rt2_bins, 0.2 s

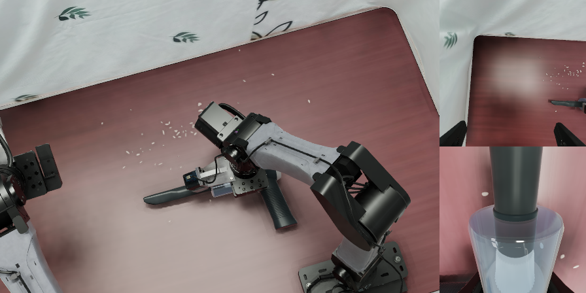R 239 -85 24, 1 1 -100, 100 -2 1, 53. L 276 278 311, 47 0 -88, 2 -100 1, 95. Camera -81 57 1312, 29 -9 -95, -28 -96 0

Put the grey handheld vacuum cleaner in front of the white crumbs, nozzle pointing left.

0 129 129 128 128 128 128 201 128 128 128 128 128 128 0
